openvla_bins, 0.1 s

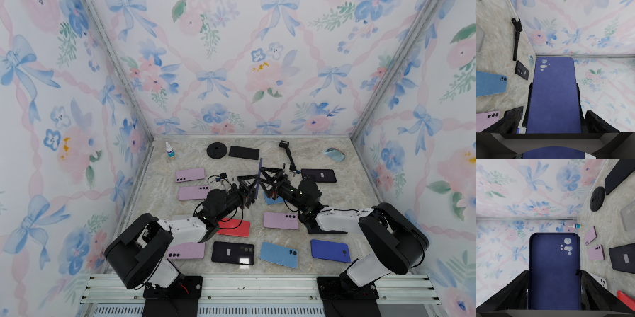R 91 65 811, -77 -50 40, 0 63 78, 71. L 64 97 786, 77 -49 40, 1 -63 -78, 92. Camera 885, 0 -63 -78

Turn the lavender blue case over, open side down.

128 128 128 128 128 128 84 127 128 128 129 127 129 255
